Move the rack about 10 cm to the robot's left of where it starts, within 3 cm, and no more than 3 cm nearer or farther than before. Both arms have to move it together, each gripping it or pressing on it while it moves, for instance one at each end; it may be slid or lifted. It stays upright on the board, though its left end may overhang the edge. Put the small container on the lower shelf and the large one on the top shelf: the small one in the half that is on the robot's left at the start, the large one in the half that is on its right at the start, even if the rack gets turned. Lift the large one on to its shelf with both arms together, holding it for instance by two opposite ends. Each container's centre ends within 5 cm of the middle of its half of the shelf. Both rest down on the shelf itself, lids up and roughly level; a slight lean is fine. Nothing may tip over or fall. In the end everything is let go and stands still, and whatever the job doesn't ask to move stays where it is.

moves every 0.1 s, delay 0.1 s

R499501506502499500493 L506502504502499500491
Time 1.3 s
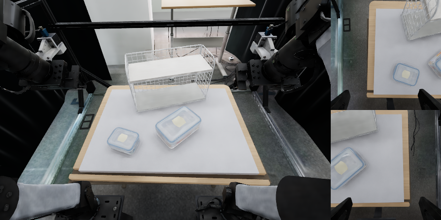C550 R565573335501590545600499498095 L427571338502588548600498499095

R499502513503498500493 L511504509504498500491
R498505525506497501488 L521506518508496501486
R497506536509496501492 L527504525513493502491
R495507537509495502500 L524499526515492502495
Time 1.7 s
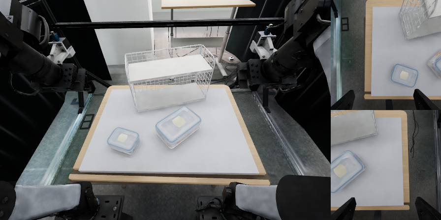C550 R566574340502588548600499498081 L434576341501588548600500498078

R493506542511494502492 L523497529517489501491
R493504545513493502492 L522496533519487501491
R492504547514492502500 L525497534519487501495
R492504550515492502492 L526497536520487500490
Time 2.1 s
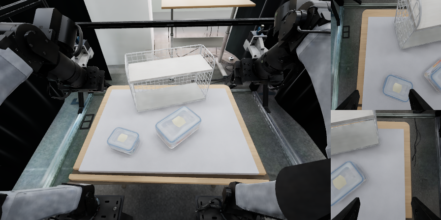C550 R565577351498584555600501502073 L445580347497582557600502502069

R491503551515491502492 L525495537521486500491
R491501551516491502500 L525498538520486500495
R491501553516491501493 L526500538519487500500
R491501553516491501493 L524499537519487500500
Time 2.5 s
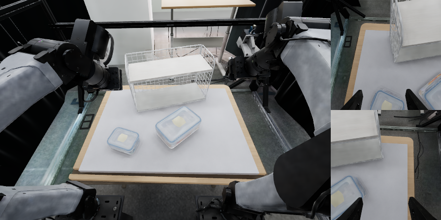C550 R564580364493577564600502508062 L455582356491573567600504509060

R490501550516491501500 L522497534518488500500
R491500545515492501500 L515494527516489499500
R491498538513492501500 L508493521513491499500
R492496533512493501500 L503492515511492499500
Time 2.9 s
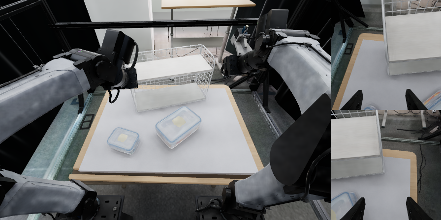C550 R563583377489569571599502514059 L462584364486565575599504516060

R492496528510494501500 L503493512508494499500
R492497523509494501500 L503496509506495499500
R492498518507495500500 L503498507505496499500
R493499516506495500500 L501497506505497499500
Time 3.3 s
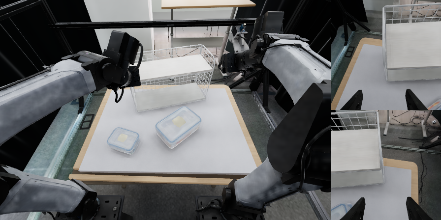C550 R562583383486564576599501517059 L463583366483562577598503519060

R493500514505496500500 L501497505504497499500
R493502514504496500500 L500497504503498500500
R493503514504496501500 L500497503503498500500
R493502512504496501500 L500497503503498500500
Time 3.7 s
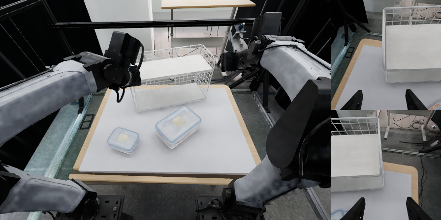C550 R562583386485561578598501518059 L463583366483561578598502520060

R494501509503496501500 L500497503503498500500
R494500507502496500500 L500498503
R494501506502497500500
R495501505502497500500
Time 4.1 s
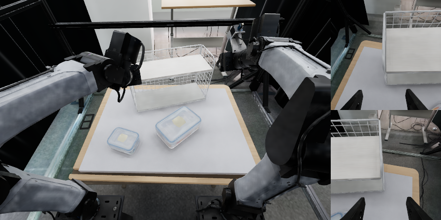C550 R561583387484561578598501519059 L463582367482559579598502521060

R495499505502497500500
R495501504
R496502502
R498501501
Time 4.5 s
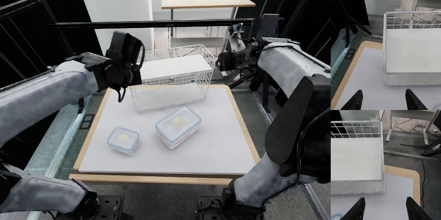C550 R560583388483559579598501521059 L463582367481558579598502522060

hold
hold
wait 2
R499502504500501500492 L499502503499500500491
R498503508500500500492 L498504507499500500491
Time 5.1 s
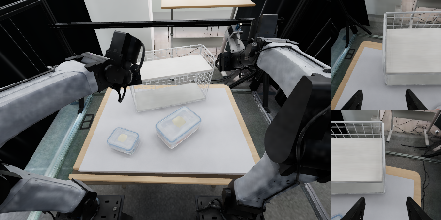C550 R560583388482559579598500522055 L463582367481558579598502522056

R495507519500500500491 L496507517499500500490
R494510528500500500495 L494507525500500499495
R493507536501501500493 L492507533501500499492
R495500536503501499495 L493502534502501498495
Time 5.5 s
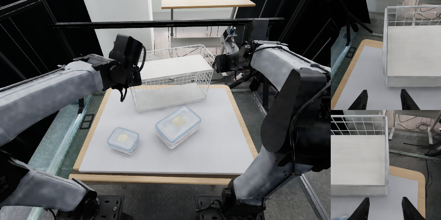C550 R557590395479562576597502525045 L461588372478561576597504524045

R498494531504502499500 L497495530503502498500
R500492526504503500500 L499491527504502498500
R501492522503503500500 L500489523505503498500
R501493520503503500500 L499491520504502498500
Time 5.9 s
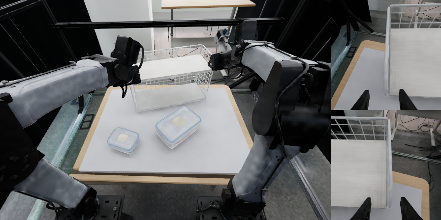C550 R555592403479561577597501526042 L460591379478561576597503525042

R501494517502503500500 L498492518503502499500
R501494515502503500500 L499491516503502499500
R502493512502504500500 L500490514503502499500
R502493512502504500500 L499490513503502499500
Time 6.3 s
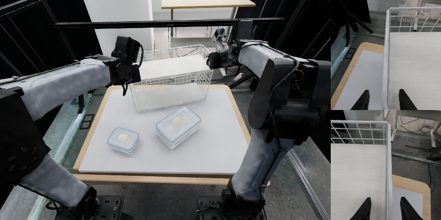C550 R554593406479561577596501526042 L459592383478561576597503525042

R502494512502503500500 L499490514503502499500
R501494514502503500500 L498490514503502499500
R502494511502503500500 L499490512503502499500
R502493508501503500500 L500489510502502499500
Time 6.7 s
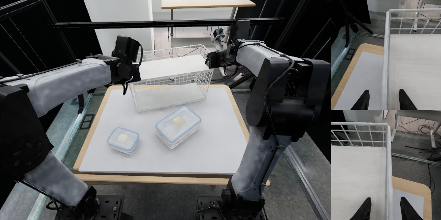C550 R553594409479561577596500526042 L458593385479561577597503525042

R503491506502503501500 L500488508502502499500
R504490505502503501500 L500489507502501499500
R504492504501503501500 L499490506
R504492504501503500500 L499491506
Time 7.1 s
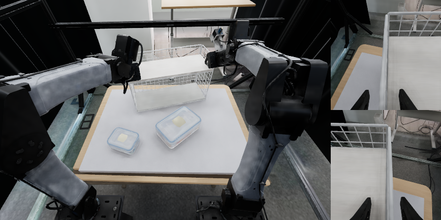C550 R553593409479560577597501526042 L459592386479560577597502524042

R503494504501503500500 L499493504
R503498502 L499497502
R502502500
hold
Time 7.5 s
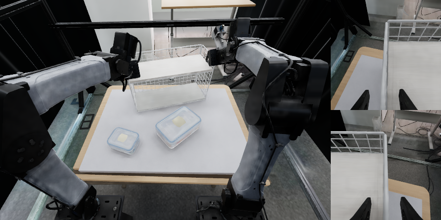C550 R554591410481559578597500524042 L458590387480559578597502524042

hold
hold
hold
R499500499500500500460 L500501499500500500460
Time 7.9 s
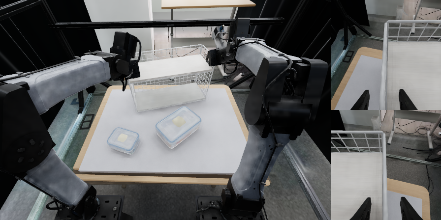C550 R554592410481559578597500523042 L458590387480559578597502524042

R499500499500500500460 L500500499500500500460
R499500499500500500479 L500500499500500500480
hold
hold
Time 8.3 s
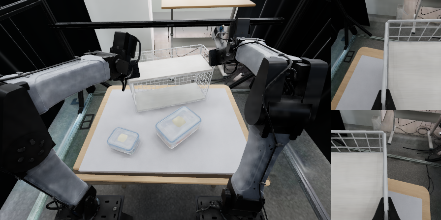C550 R554592410481559578597500524005 L458590387480559578597502523005

hold
R497500498 L498500500
R494499497 L494499500500501499496
R486499494500502500496 L486499502500503499496
R479498491500503500496 L478498503500503499496
R470498487500505500496 L468499504501504500496
R463499485499505501496 L461499503501503501496
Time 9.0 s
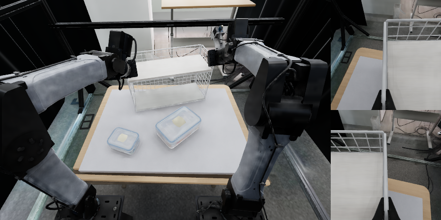C550 R552592409484559579598500521005 L455590389485560579598501518005

R459498483500505501496 L457498502501503501496
R459498483500506502496 L456499502501503501496
R469499486500504502496 L468499500
R472498487500503502495 L470499499501501502496
